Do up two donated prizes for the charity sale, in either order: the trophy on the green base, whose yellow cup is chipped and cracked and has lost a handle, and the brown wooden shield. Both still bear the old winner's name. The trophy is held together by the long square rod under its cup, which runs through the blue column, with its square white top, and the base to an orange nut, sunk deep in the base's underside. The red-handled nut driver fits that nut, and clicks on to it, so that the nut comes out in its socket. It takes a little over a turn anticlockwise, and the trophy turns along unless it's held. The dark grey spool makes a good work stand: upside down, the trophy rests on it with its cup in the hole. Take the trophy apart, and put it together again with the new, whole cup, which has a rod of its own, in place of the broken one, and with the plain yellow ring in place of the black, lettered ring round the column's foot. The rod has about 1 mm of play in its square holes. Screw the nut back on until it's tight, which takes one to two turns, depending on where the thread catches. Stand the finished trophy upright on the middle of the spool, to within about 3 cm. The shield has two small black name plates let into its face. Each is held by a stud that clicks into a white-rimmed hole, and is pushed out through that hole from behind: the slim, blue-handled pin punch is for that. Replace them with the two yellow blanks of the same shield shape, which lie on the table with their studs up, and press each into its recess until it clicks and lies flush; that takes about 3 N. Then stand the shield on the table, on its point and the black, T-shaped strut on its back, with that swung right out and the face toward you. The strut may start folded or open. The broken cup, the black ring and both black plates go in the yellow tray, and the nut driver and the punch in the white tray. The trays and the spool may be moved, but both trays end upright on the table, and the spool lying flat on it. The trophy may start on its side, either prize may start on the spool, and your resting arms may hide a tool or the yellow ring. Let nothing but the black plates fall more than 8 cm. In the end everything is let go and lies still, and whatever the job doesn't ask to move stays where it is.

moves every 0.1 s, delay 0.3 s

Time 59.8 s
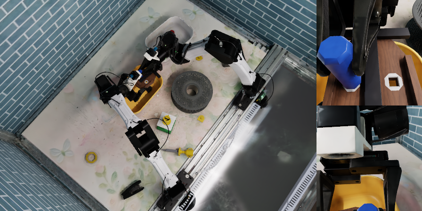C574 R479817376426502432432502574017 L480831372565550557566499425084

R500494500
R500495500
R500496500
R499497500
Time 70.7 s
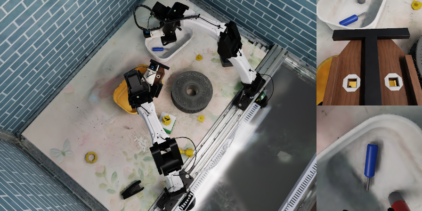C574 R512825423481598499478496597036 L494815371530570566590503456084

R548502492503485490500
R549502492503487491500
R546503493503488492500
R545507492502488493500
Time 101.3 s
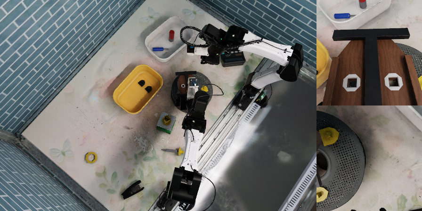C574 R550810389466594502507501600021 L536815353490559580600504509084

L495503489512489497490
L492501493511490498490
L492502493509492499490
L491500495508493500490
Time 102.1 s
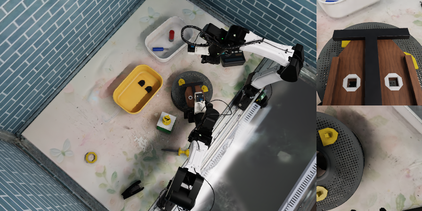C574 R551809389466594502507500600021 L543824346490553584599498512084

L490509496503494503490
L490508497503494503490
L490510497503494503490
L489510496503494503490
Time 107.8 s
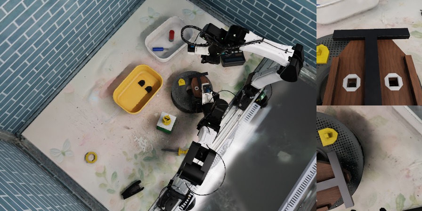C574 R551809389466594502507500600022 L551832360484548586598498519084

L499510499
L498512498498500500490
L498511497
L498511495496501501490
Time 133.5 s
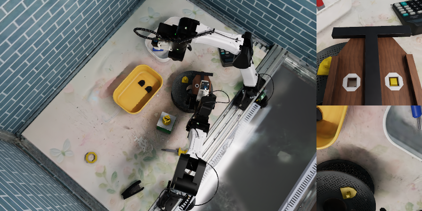C574 R519808392491600501528501596022 L550824359511553584599500487084

L500514497499503500490
L500515496499503500490
L500514496499503500490
L500514496498503500490
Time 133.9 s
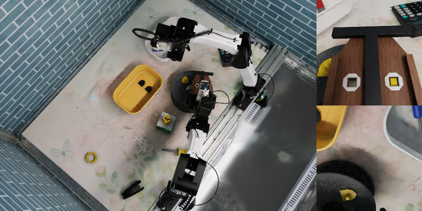C574 R519809392493600501528501596022 L550824359511552585599500487084

L501511497498503500490
L501506498
L501501499
hold
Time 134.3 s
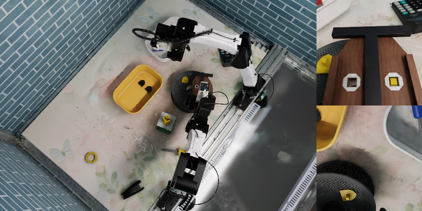C574 R519809392492600501528501596022 L549827358512554584599500486084

hold
hold
hold
hold
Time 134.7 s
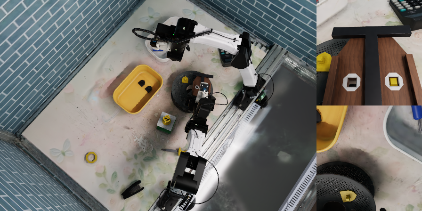C574 R518809392492600501528501596022 L550827358514553584599499484084

L496497506
L492495512500501501490
L484491523
L480485531
L486483526
L488489522501502501490
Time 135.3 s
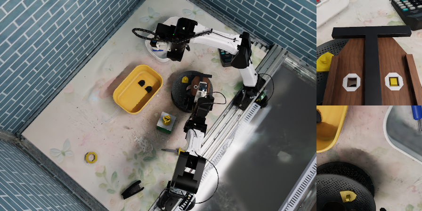C574 R518809392492600501528501596022 L547828360513554583599500484084

L490497517
L491502515499502501490
L491504513
L496503511
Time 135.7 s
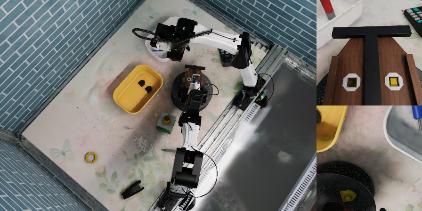C574 R518809392492600501528501596022 L540825368513552584599501485084

L500500510
L502497510503501500490
L502495509504500499490
L502493509504500499490
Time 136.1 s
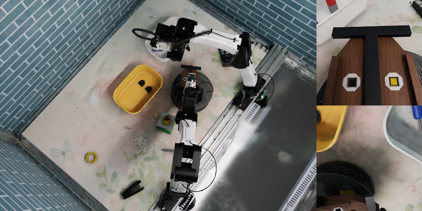C574 R518809392492600501528501596022 L536830369511556582599501485084

L502496507
L502500506
L502502505
L502504504
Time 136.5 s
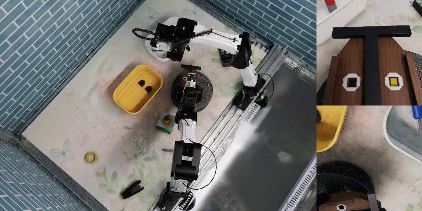C574 R518809392492600501528501596022 L537830370512554583599501485084

L502502503
L501501502
hold
hold
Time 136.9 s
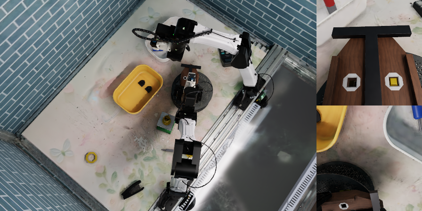C574 R518809392492600501528501596022 L537831371512553584599501485084

L501501501
L501502500
L501502500
hold
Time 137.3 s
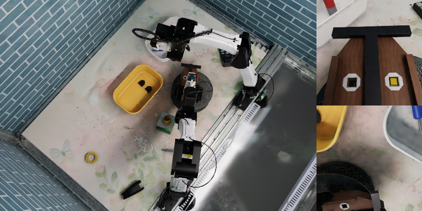C574 R518809392492600501528501596022 L537831372512553584599501485084

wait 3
L502501500
L503502500
L502503500
L502504499
L501504499
L501504499
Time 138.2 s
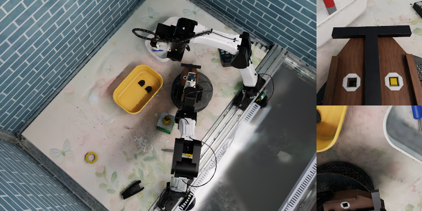C574 R518809392492600501528501596022 L537832372512553584599501485084

L501505500
L501508500
L501510499498500500490
L501511497497500501490
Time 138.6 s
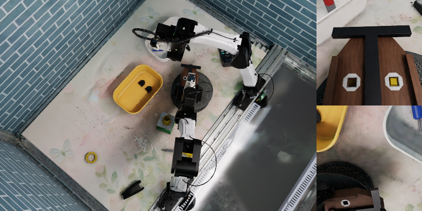C574 R518809392492600501528501596022 L537833372512553584599501485084

L501513494495500501490
L501517492493500501490
L500518491492500501490
L500520490491500501490
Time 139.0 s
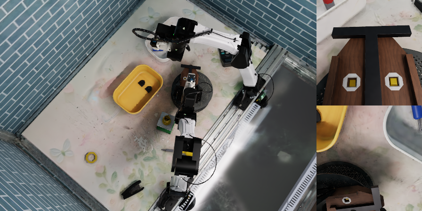C574 R518809392492600501528501596022 L537835372512553584599501485084

L500523488490500501490
L500526486489500501490
L500527485488500501490
L499529484487500501490
L499530483486500501490
L500529484487501501490
L500528484487501502490
L500528484487501502490
L500528484487501502490
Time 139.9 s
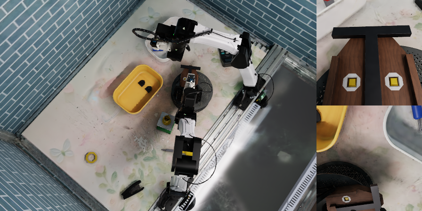C574 R518809392492600501528501596022 L537835372512553584599500486084

L500528484487501502490
L500528484487501502490
L500528484487501502490
L499528484487501502490
L499527484488501502490
R500497505500502501500 L499513491491500502490
R501494511501503502500 L499499498494500501490
R501491515501504503500 L499489503496500501490
R502485523502506505500 L499478507497500501490
R502479528503508508500 L500467511499500500490
R502476528503508509500 L500461513502499500490
R502476526503507508500 L500455515506499500490
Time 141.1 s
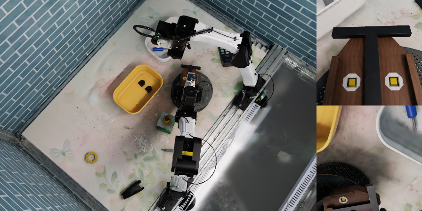C574 R519809396492600502533501595022 L537835372512556582599500486084

R499481518503505507500 L500455515509499499490
R498487511502503505500 L500454516511499499490
R498492505501501503500 L500454516512499499490
R497494503 L500454516512499499490
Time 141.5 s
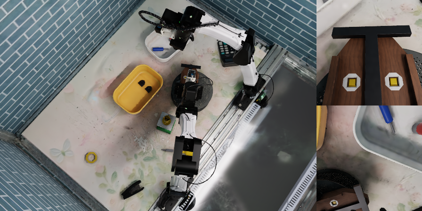C574 R521803405485599506541501591022 L537834373511562577599500485084

R497494502 L500451513511499498490
R496494502 L500449510511499497490
R496494501 L498443504509498492490
R496494501 L497438498506496488490
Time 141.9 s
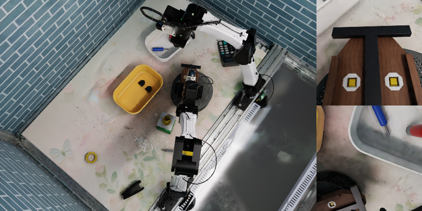C574 R521802406485599506542501591022 L537833373511563577599500485084

R497495501 L495435496504494482490
R498496501 L493435498503492479490
R498498500 L493439500502490477490
L494445500500490477490
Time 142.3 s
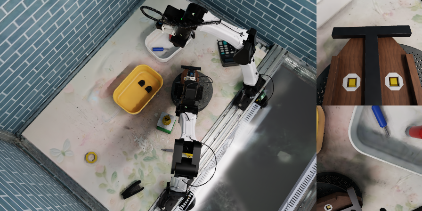C574 R521801406483598507542501591022 L537830370514567572599492487084

L496449499499490477490
L497450498499490476490
L496449498499489477490
L496448498499489477490
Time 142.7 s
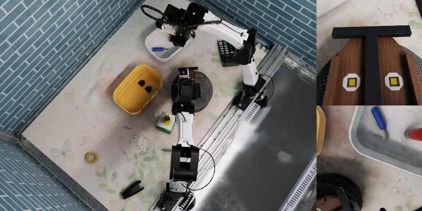C574 R520801406482598507542501591022 L535826367521572567596473500084

R496499497498495504479 L497448498499489477490
R493497494497490509479 L498449498499489477490
R495494490495485514493 L498450497498489477490
R499493487494481517500 L499451496497488478490
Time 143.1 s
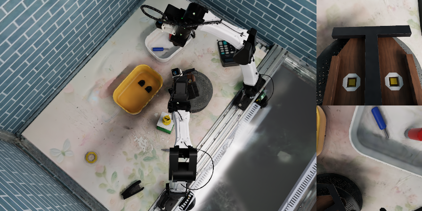C574 R520801406482598507541501591008 L533824364528575560588455516084

R501492484495479520500 L499451496497488478490
R501493482496478522500 L499453495496488478490
R501496480497477523500 L499455494495488478490
R500497480498477523500 L499456493494488478490
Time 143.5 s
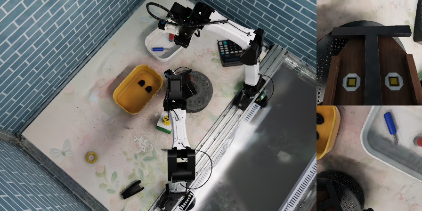C574 R522799404471596500530509595000 L532822361535576555576443531084

R501500480499478524500 L500458493493488478490
R501501479500478524500 L500459493493488478490
R503503478502479524500 L501461494492488478490
R502502478503479524500 L501463493492488478490
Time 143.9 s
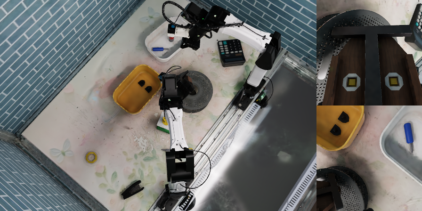C574 R527798398453587489506516599000 L531817358543576549557435550084

R503504477504479524500 L501464494491489479490
R503505477504480524500 L501467494491489480490
R504509476505481524500 L501469495492490481490
R504510475505481524500 L502472495493491483490
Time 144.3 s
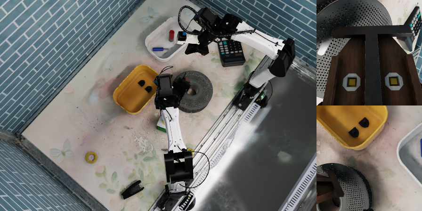C574 R532799392441578482488514598000 L530813355550573546539433563084

R503512475506482523500 L502475497494493485490
R502512476506483523500 L502476499496494487490
R500513477506485521500 L502477500498495489490
R498513478505487519500 L502478500500496491490
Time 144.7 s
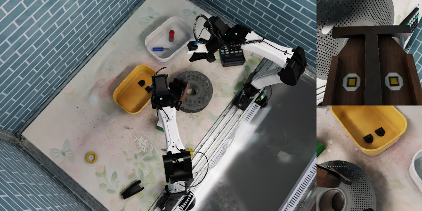C574 R537804383429565474468504595000 L530810353557571542521438576084

R494511480504489516500 L502478502502498494490
R490510481502491513500 L501479503504499495490
R487508484500493509500 L501479503504499496490
R485508487499496505500 L501479503505499496490
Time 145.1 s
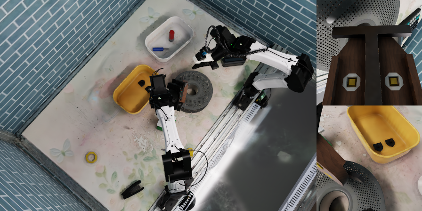C574 R540809377422555469459492591000 L530809352559569541513441580084

R485508490498498503500 L501481503505500497490
R484513492497499501500 L501485502504500498490
R487517495497500499500 L501488501503500500490
R488517496497501498500 L500491500
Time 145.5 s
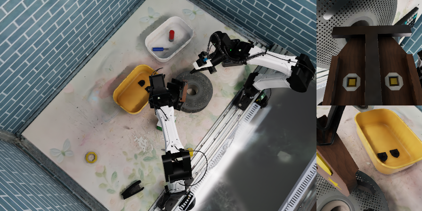C574 R536810373420549465454486587000 L530807352561567542511440580084

R484513499 L500494499
R478511501 L500495498
R472509503 L500496498
R467502504 L500497499
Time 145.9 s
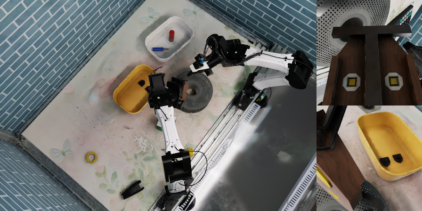C574 R533812371421549464453487587000 L530805353562566543510439579084

R464493504500501503500
R466491504501501504500
R472492503501501503500
R476493502500502503500
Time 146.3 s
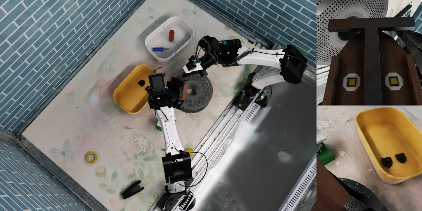C574 R526815371423552463452491587000 L530804353561566544510438578084

R479493501500502503500
R481494500500501503500
R482494500
R482494500
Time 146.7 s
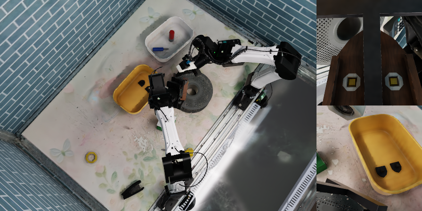C574 R520814371422551464452490587000 L530804353561566544510438578084

R482494500
R482494499
R485495500
R488497500
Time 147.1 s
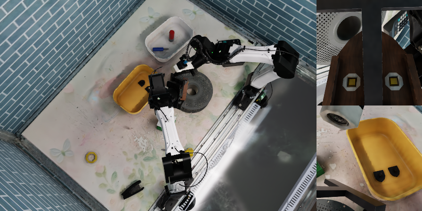C574 R517812371422551464452489587000 L530804353561566544510438578084

R490498500
R490498500
R490498500
R490498500
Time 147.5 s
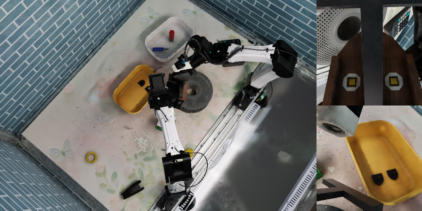C574 R516812371422551464453489587000 L530804353561566544510438578084

R492498500
R495498500
R497497500
R497497500
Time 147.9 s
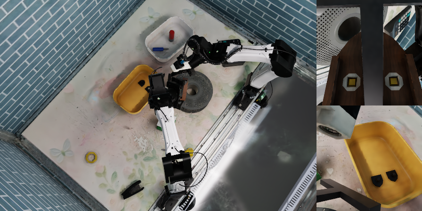C574 R515812371422551464453490588000 L530804353561566544510439578084

R498497500
R498497500
R499497500
R499497500
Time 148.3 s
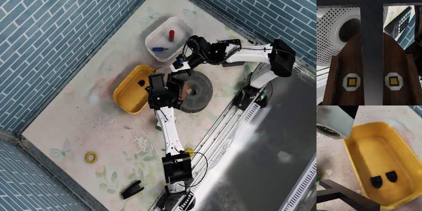C574 R514812371421550464453490588000 L529804353560567544510439578084

R499497499
R499497499
R499498499
R499498499
R500498499
R500498499
R500498499
R500498499
R500498499
R500498500
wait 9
R512499501499499498500
R524499503498498496500
R529490507497498494540
R530483508496499492540 L499502499
R522478507496500490540 L497503500
R518483506495500486540 L494504501
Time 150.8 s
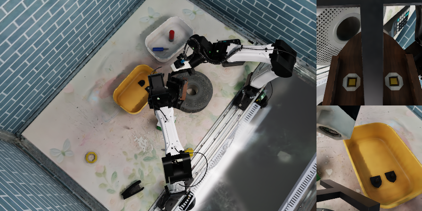C574 R515810372421549464453488587007 L530804353562565544510438578084

R516489505493501483540 L494503501500498502490
R518492505494502481528 L494503501
R518496504494503479512 L495503501
R519499504494504478505 L496503501
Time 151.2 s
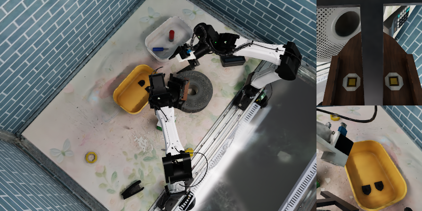C574 R517789376418544464453483586082 L531803353563564543510438578084

R518513503493504479500 L496503501
R520513504496507479500 L497503501
R520511504499509478500 L498502500
R520499506503511479500 L498502500
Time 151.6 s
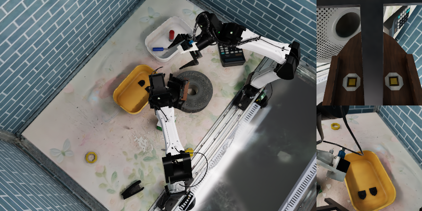C574 R517774376418545464452482586093 L531804353562565543510438578084

R520494501508513481500
R521499495511515481500
R520513496509515480500
R520517495511519484500
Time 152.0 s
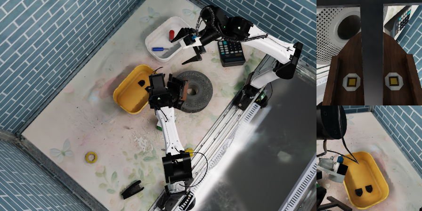C574 R520762376417548472457477587093 L531805353562566544511438578084

R520516494515522488500
R523513489517523493500
R524511494519526498500
R524515502517530502500
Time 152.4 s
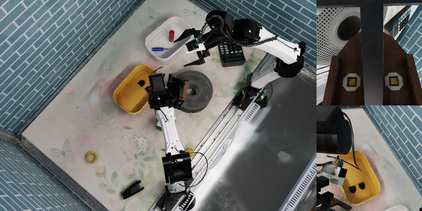C574 R521756368416552484463466587093 L530805353561566544510438578084

R521516505516531506500
R521519507512532510500
R522518507510532515500
R520528508506530516500
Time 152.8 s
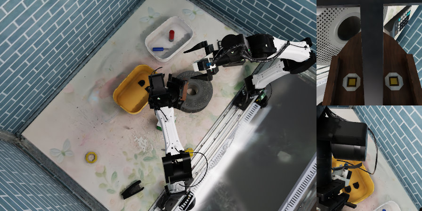C574 R529753356411545500476451584093 L530805353561566544510438578084

R517534509503527517500
R514538510501525516500
R510542510502519510500
R507544511503514504500
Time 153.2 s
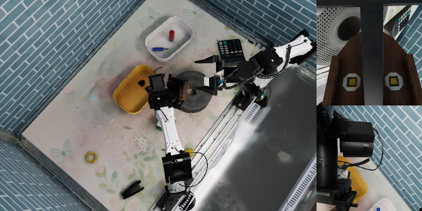C574 R536759349405528515497445583093 L530805353561566544510438578084

R506548511504510500500
R505544510505508497500
R506549509506507495500
R506553511507507494500
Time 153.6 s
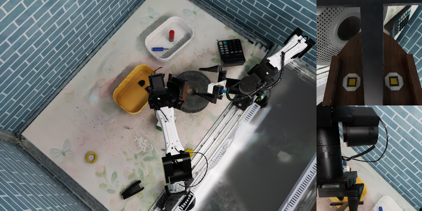C574 R538769348404519522509446584093 L530804353561565544510438578084

R508562512508507493500
R508554513508507493500
R508552514507507495500
R508549515506507496500
